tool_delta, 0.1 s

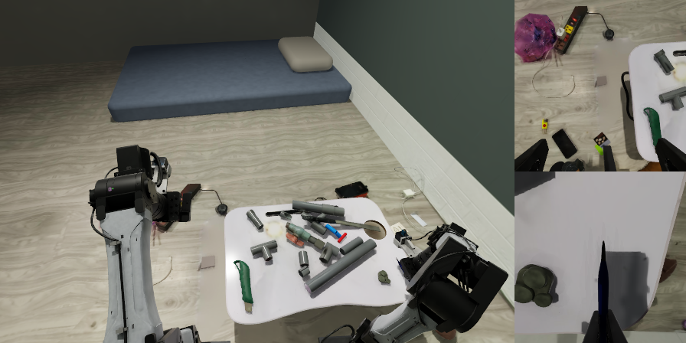R 501 807 316, 1 100 7, 98 -3 19, 8. L -215 534 368, -1 88 48, 100 -1 3, 95. Camera 847, 1 72 69, 100 -2 0

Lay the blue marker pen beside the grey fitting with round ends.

R500495525504501497496 L500500500
